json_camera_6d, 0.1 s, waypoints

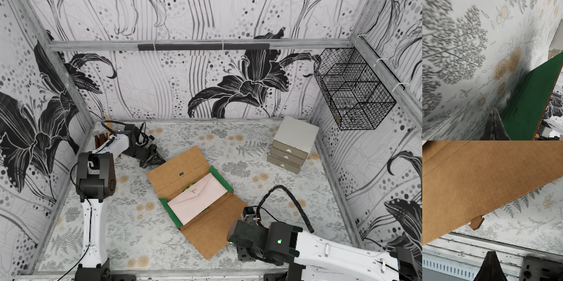R 110 340 750, -18 42 89, 98 -1 20, 0. L -213 96 1058, 76 38 53, 64 -56 -52, 0. Camera 910, 0 -63 -78
{"right": {"position": [0.110, 0.340, 0.750], "rotation": [-0.096, -0.908, 0.407, 0.979, -0.013, 0.202], "gripper": 0.000}, "left": {"position": [-0.213, 0.096, 1.058], "rotation": [-0.100, -0.739, 0.666, 0.643, -0.559, -0.523], "gripper": 0.000}}

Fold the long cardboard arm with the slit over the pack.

{"right": {"position": [0.110, 0.341, 0.750], "rotation": [-0.099, -0.909, 0.406, 0.979, -0.016, 0.202], "gripper": 0.000}, "left": {"position": [-0.212, 0.086, 1.048], "rotation": [-0.103, -0.753, 0.650, 0.638, -0.552, -0.537], "gripper": 0.000}}
